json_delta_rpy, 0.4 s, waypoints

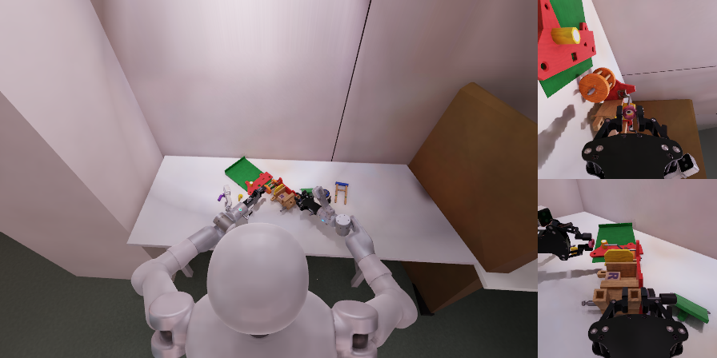R 604 -131 80, 70 69 -22, 70 -71 -1, 18. L 632 42 94, 80 -60 -11, 0 -18 98, 20. Camera -122 -31 1109, 63 4 -78, 4 -100 -1

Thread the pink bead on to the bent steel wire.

{"right": {"position": {"x": -0.1, "y": -0.1, "z": 0.1}, "grip": 0.05}, "left": {"position": {"x": 4.4, "y": -9.8, "z": -2.0}, "rotation": {"roll": -9.3, "pitch": 0.4, "yaw": 5.8}, "grip": 0.11}}
